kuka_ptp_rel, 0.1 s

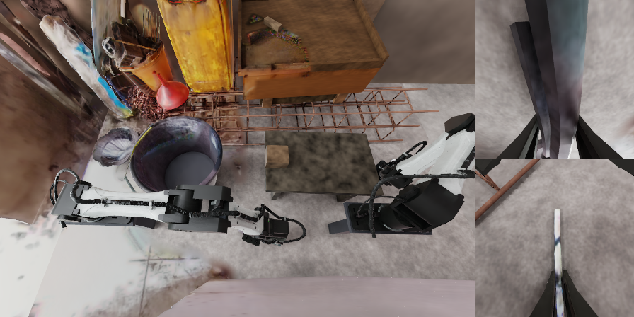R joints -46 178 64 63 2 3, 268 -679 14, 41 -46 -78, -75 -66 -1, 12. L joints -92 178 118 -32 1 16, -21 -49 31, -1 3 -100, -95 31 2, 46. Camera -88 -2 872, 43 3 -90, 3 -100 -1

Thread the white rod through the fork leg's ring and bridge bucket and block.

R: GRIP(0.0)
L: PTP_REL {A1 0.01, A2 0.18, A3 0.23, A4 -0.19, A5 0.04, A6 0.02}
L: GRIP(30.0)
